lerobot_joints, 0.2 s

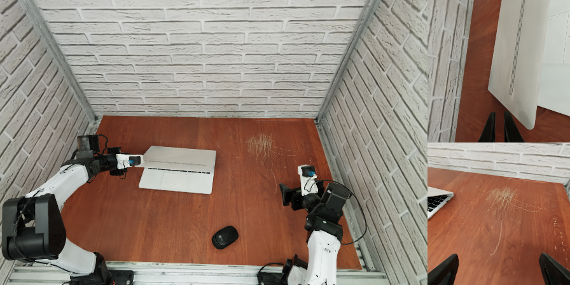R joints -27 49 23 -7 -38 -21, 286 -337 152, 87 24 -43, 26 -97 -1, 88. L joints 7 89 56 -16 37 90, 400 252 139, 60 -53 -60, -75 -9 -66, 10. Camera -133 -76 900, 63 2 -78, 2 -100 -2
{"right_j1.pos": -27.4, "right_j2.pos": 49.0, "right_j3.pos": 23.2, "right_j4.pos": -6.5, "right_j5.pos": -37.9, "right_j6.pos": -21.0, "right_grip.pos": 100, "left_j1.pos": 7.3, "left_j2.pos": 88.9, "left_j3.pos": 55.8, "left_j4.pos": -15.8, "left_j5.pos": 36.7, "left_j6.pos": 90.4, "left_grip.pos": 11}

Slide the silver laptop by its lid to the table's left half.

{"right_j1.pos": -27.4, "right_j2.pos": 49.0, "right_j3.pos": 23.2, "right_j4.pos": -6.5, "right_j5.pos": -37.9, "right_j6.pos": -21.0, "right_grip.pos": 100, "left_j1.pos": 0.9, "left_j2.pos": 93.2, "left_j3.pos": 57.8, "left_j4.pos": -16.9, "left_j5.pos": 31.5, "left_j6.pos": 75.7, "left_grip.pos": 10}
